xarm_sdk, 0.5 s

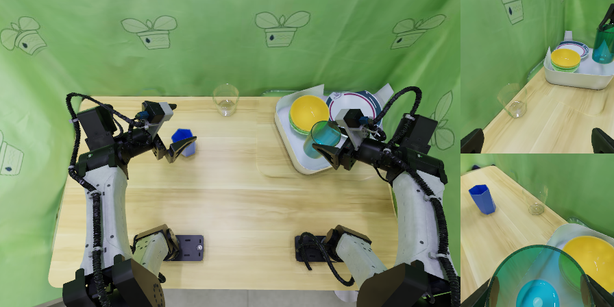R 272 -183 199, 53 72 -45, 80 -61 -3, 72. L 289 170 236, 53 -80 -29, -84 -53 -6, 94. Camera 21 44 830, 31 1 -95, 1 -100 -1
right.set_servo_cartesian([271.8, -183.3, 199.3, -175.5, -63.3, 48.8])
right.set_gripper_position(648)
left.set_servo_cartesian([288.7, 170.3, 235.9, -168.1, -72.9, -69.0])
left.set_gripper_position(846)

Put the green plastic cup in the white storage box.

right.set_servo_cartesian([278.3, -208.0, 132.8, -179.5, -63.8, 43.9])
right.set_gripper_position(274)
left.set_servo_cartesian([284.5, 211.7, 124.0, -183.0, -76.2, -43.8])
